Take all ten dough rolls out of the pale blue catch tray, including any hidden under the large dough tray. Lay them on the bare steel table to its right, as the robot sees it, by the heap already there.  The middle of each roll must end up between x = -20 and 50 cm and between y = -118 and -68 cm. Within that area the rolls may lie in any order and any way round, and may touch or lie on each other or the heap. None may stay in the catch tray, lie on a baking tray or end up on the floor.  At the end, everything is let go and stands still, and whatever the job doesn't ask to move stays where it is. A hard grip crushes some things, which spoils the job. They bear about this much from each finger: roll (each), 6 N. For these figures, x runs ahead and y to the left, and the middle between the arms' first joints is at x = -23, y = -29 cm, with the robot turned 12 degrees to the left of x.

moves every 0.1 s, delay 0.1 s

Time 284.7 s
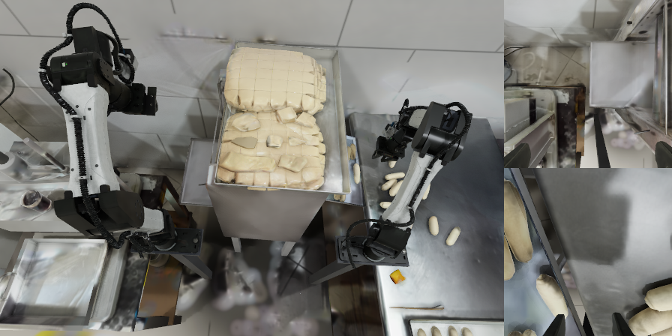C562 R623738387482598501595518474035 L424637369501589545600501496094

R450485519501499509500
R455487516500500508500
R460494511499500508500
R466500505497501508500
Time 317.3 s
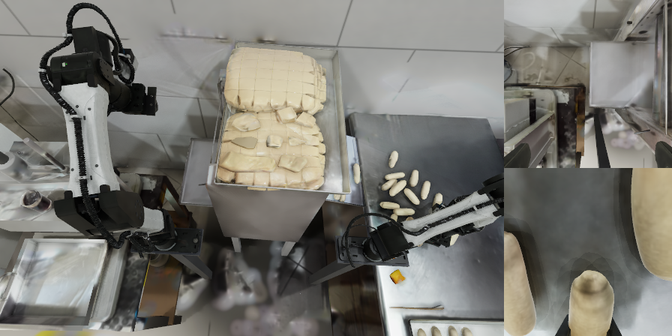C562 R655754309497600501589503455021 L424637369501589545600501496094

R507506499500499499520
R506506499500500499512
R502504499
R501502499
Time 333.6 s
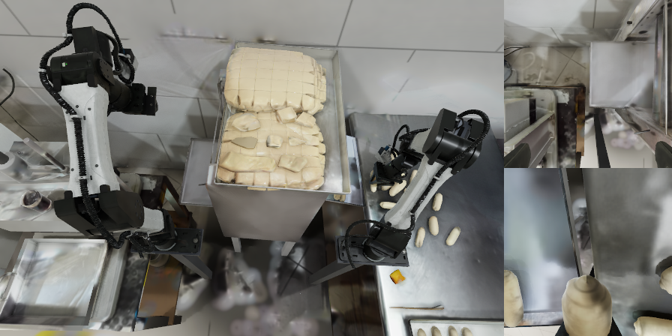C562 R618742359473596497595526485021 L424637369501589545600501496094

R526491482503500495500
R528492480503501494500
R532492473503502494500
R527492480503502494500
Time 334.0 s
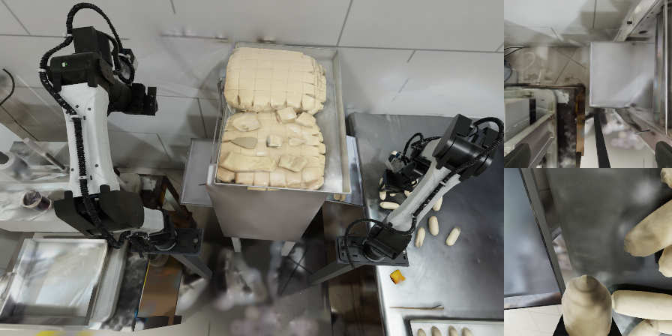C562 R625741350476597498595523481021 L424637369501589545600501496094

R528494481503501493500
R529495479502501493500
R532495473502502493500
R528495478502502494500
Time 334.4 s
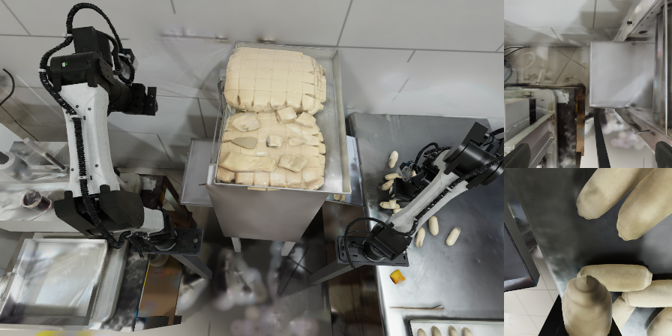C562 R632741342479598498595520476021 L424637369501589545600501496094

R528495478502502493500
R529495478501501493500
R532495473501502493500
R528495478501502493500
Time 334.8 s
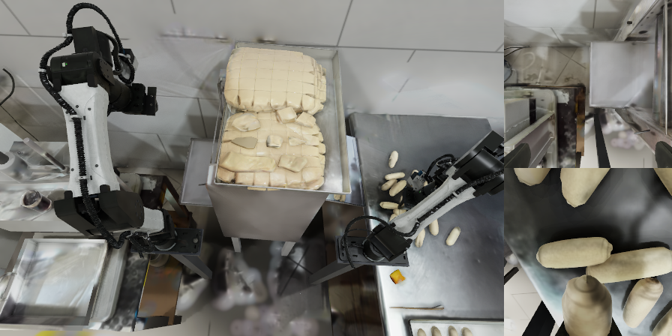C562 R639741333482598499594516470021 L424637369501589545600501496094

R528495477501502493500
R529495476501501493500
R533495471501502493500
R528494477500501493500
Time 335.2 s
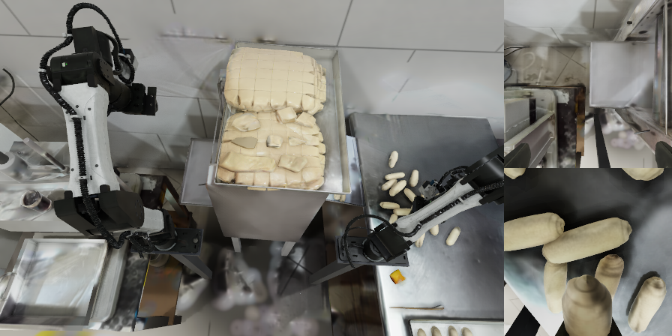C562 R647741324486599499592513464021 L424637369501589545600501496094

R530495477500501493500
R532495477500500493500
R538495473501501492500
R542499468500502492500
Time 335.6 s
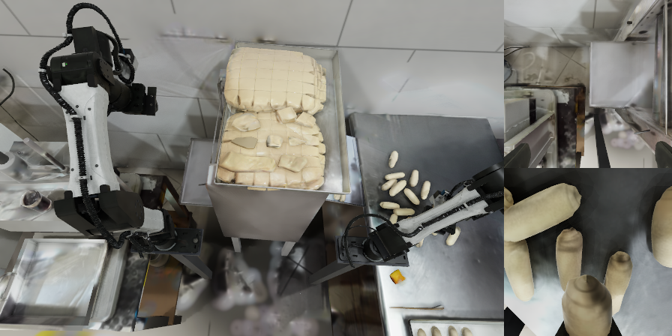C562 R653741315489599499591510459021 L424637369501589545600501496094

R540504468500501493500
R531508476499499495500
R523517481499499497500
R517522486499499497500
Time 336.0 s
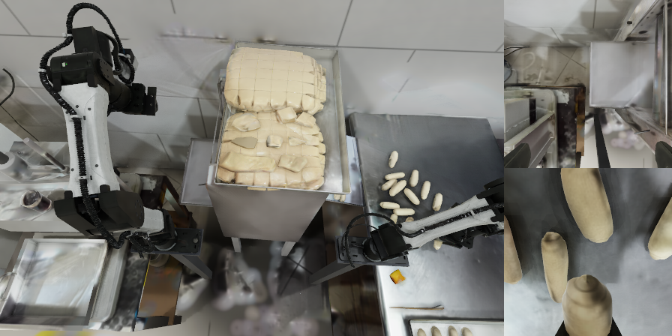C562 R664742304495600499589504454021 L424637369501589545600501496094

R515523489499499497500
R513521492500499497500
R513518495500498496500
R512516498500498496500
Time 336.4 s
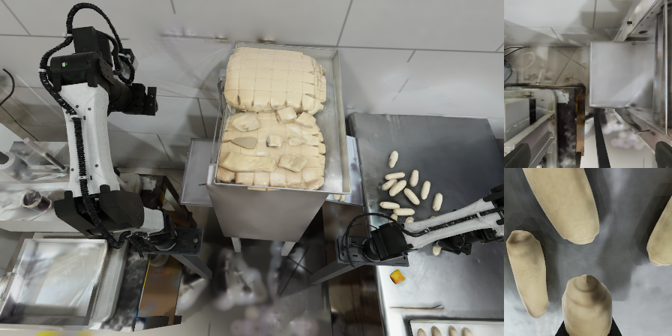C562 R665748301494600498589504454021 L424637369501589545600501496094

R511514498500499497500
R510511498
R509510498
R508510498
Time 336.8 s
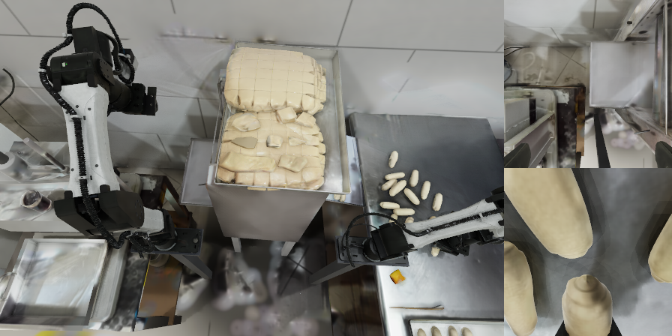C562 R666752301495600498589504454021 L424637369501589545600501496094

R507511498
R506509498
R507506498
R507504498
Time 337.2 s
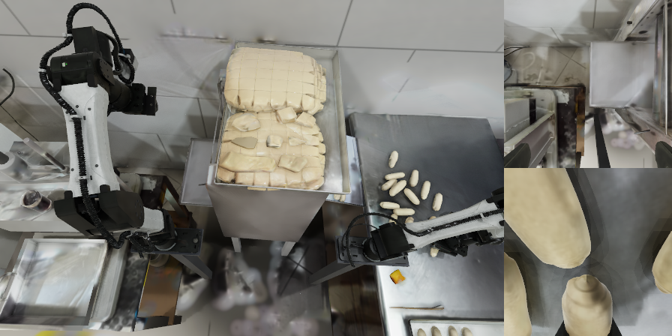C562 R666754301495600498589504454021 L424637369501589545600501496094

R506504498
R506504498
R505505498500499498517
R504505498500499499517
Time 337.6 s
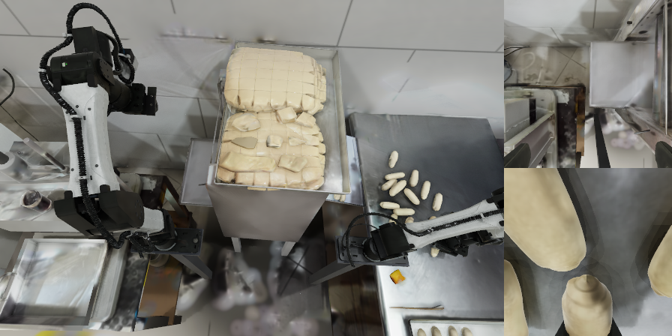C562 R667754301496600499589503454025 L424637369501589545600501496094

R503503499500499499509
R502502500
hold
hold
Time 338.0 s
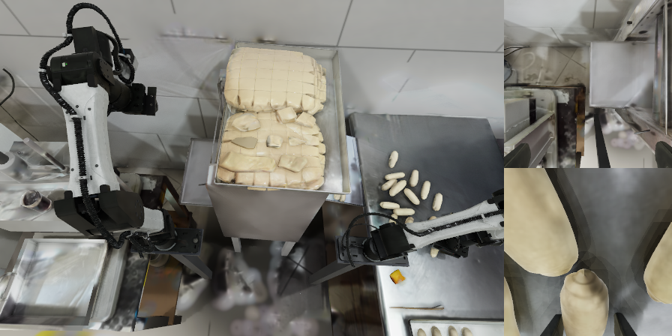C562 R668755301497600499589502455037 L424637369501589545600501496094

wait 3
R499491500
R499481500
R495461503500499501500
R491442506
R476435517500498503500
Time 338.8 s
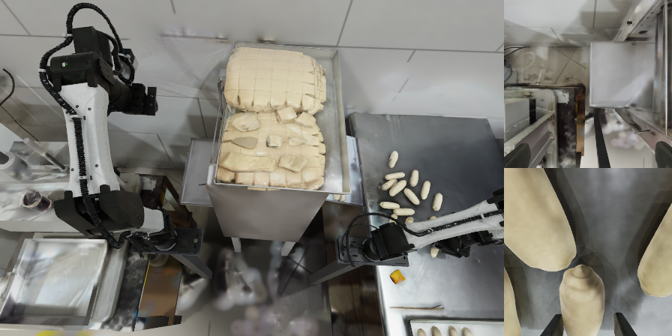C562 R669752301498600499589501455037 L424637369501589545600501496094

R459441526500498506500
R443464532500498510500
R438482530500500512500
R442490526500502511500
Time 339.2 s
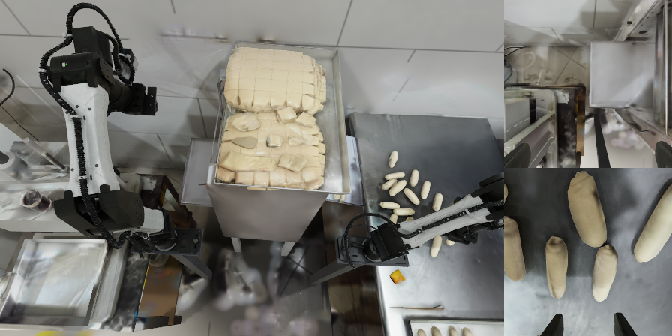C562 R663736309499600499592500460037 L424637369501589545600501496094

R459492518501504509500
R463489521502503507500
R463488525503503506500
R454488530504502507500
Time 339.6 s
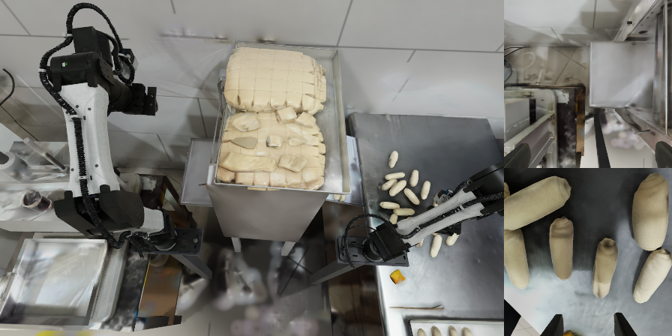C562 R652736315493600497592505461037 L424637369501589545600501496094

R462489524504502506500
R461490522503503507500
R460490523503504507500
R454489527503503508500
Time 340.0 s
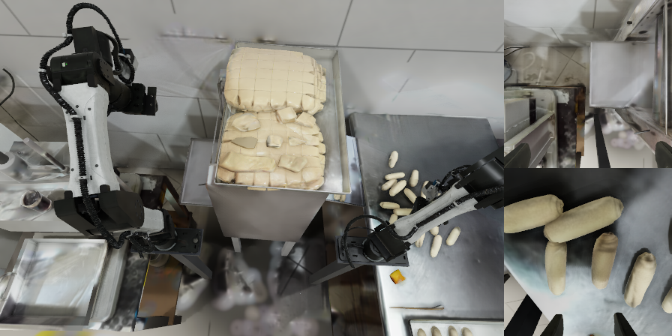C562 R644736323490600498593508463037 L424637369501589545600501496094

R461489521503502507500
R462489520503503507500
R459490520502504508500
R453490525502503508500
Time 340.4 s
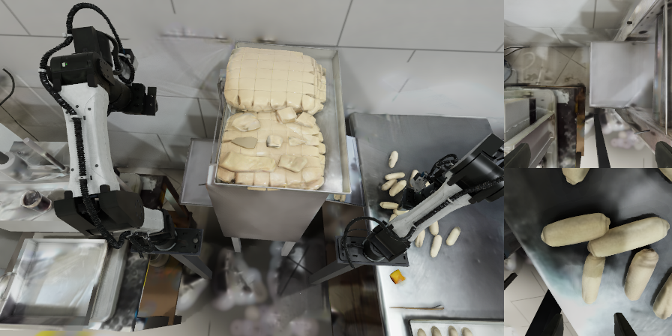C562 R635735331488599499593511465037 L424637369501589545600501496094

R460490519502503508500
R461490517502504508500
R460489518501504508500
R454489522501503508500
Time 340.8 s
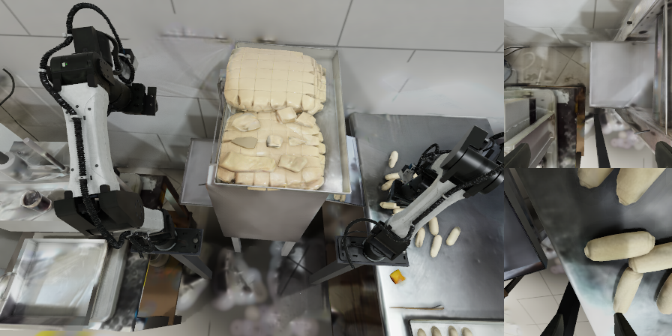C562 R626735339485599500593515467037 L424637369501589545600501496094

R460489518501502508500
R463489518501504508500
R462489520501504507500
R458488526501504507500
